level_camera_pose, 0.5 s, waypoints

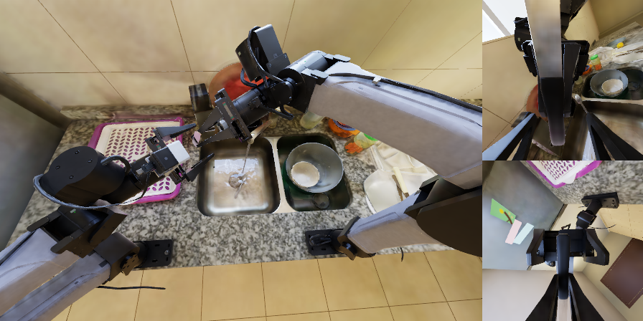R -74 259 166, -84 25 -48, 53 52 -67, 16. L -84 295 179, 80 4 60, 50 52 -69, 74. Camera 562, 3 91 42, 100 -3 0
R481565292416525452553552433016 L479574295580504560550552431074

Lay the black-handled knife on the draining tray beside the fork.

R482563290416523451553551433000 L479573294580501560552551431013
